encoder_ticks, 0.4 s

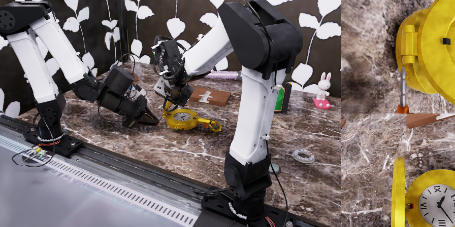R joints 62 87 47 -1 23 52, 248 20 123, 67 42 -61, 15 -88 -44, 10. L joints -54 78 13 28 -11 -73, 207 66 38, 60 -53 -60, 14 -68 72, 9. Camera -500 -400 527, 76 44 -48, 49 -87 -1
2748,3039,2580,2041,2306,2643,10,1434,2931,2197,2372,1928,1221,9

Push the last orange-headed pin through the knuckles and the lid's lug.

2747,3038,2586,2052,2298,2641,0,1434,2928,2198,2368,1927,1221,0
